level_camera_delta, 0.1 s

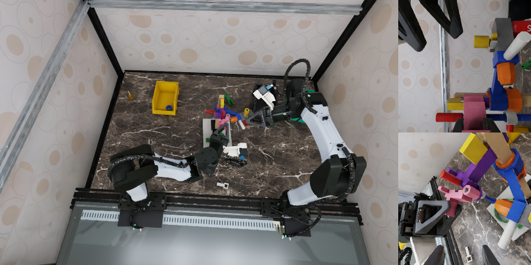R 192 709 428, -87 48 5, 40 65 64, 36. L 101 744 415, 41 -3 91, 0 100 4, 21. Camera 978, 0 89 47, 100 0 0

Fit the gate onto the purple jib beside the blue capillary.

R500500500500500500501 L501500498499516503479
